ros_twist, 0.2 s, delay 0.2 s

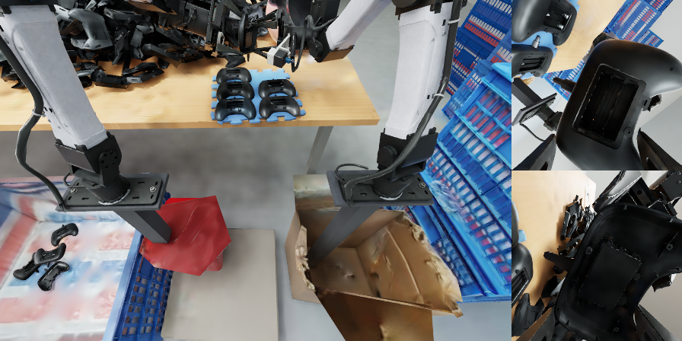R 414 -23 162, 15 99 -3, -13 5 99, 72. L 355 17 186, 3 -95 -32, 62 -23 75, 74. Camera -249 -3 418, 59 -2 -81, -2 -100 1

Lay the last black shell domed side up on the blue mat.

right_twist: {linear: {x: 0.001, y: 0.003, z: 0.000}, angular: {x: 0.00, y: 0.00, z: 0.00}}
right_gripper: {position: 0.091}
left_twist: {linear: {x: 0.000, y: 0.000, z: 0.002}, angular: {x: 0.00, y: -0.04, z: 0.00}}
left_gripper: {position: 0.068}
